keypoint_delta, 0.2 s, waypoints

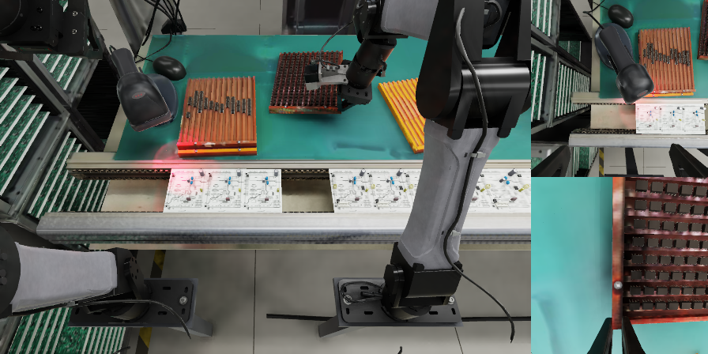R 184 516 516, -15 98 10, 12 -9 99, 10. L -275 248 350, -1 87 49, 100 0 1, 92. Camera 569, 0 85 52, 100 0 0

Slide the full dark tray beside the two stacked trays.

R496502476493497499486500480 L500500500
